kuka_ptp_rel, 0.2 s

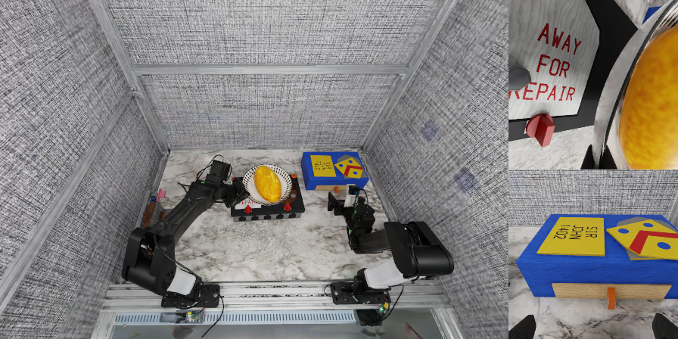R joints 0 89 11 64 -1 0, 353 -303 116, 98 1 -22, 1 -100 0, 93. L joints -20 84 62 -33 27 -58, 320 104 179, 34 -61 -71, 34 -63 70, 6. Camera -133 81 889, 63 -1 -77, -1 -100 0

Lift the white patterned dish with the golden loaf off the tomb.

L: PTP_REL {A1 -1.84, A2 -3.81, A3 -3.31, A4 -0.58, A5 0.30, A6 0.37}
L: GRIP(0.0)
